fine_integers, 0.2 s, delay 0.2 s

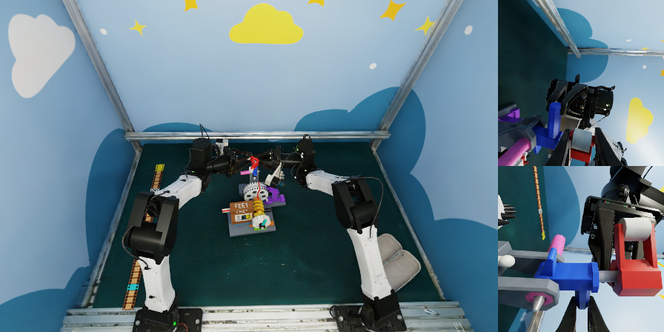R 503 30 186, 7 100 3, -9 -2 100, 12. L 478 58 221, 41 -90 -18, 9 -16 98, 24. Camera -112 78 906, 63 -3 -78, -2 -100 2
50302,2991,18610,-187,21120,21683,1213,47830,5791,22103,17184,3834,3007,2371

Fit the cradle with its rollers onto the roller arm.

50409,2984,18695,-169,20921,21384,0,47941,5857,21085,17027,3790,3039,0
